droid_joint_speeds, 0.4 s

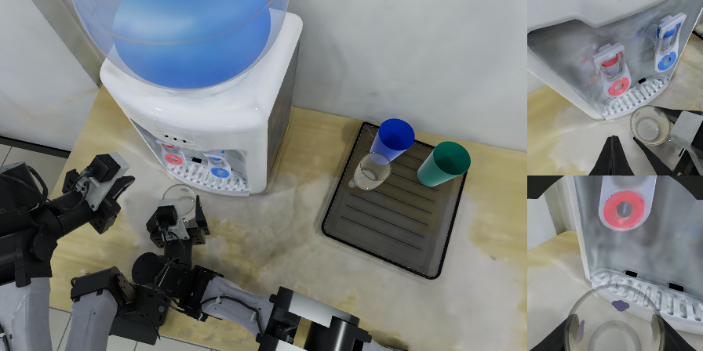R joints 83 142 93 27 63 19, 220 238 72, 94 30 -19, 31 -95 2, 72. L joints 30 37 43 -56 43 52, 207 303 208, 75 -35 -56, -53 -83 -18, 0. Camera 58 14 806, 34 8 -94, 22 -97 0

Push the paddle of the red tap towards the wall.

[0.02, -0.43, -0.50, -0.30, 0.23, 0.39, 0.43, 0.00, 0.01, 0.01, -0.01, -0.01, 0.01, 1.00]
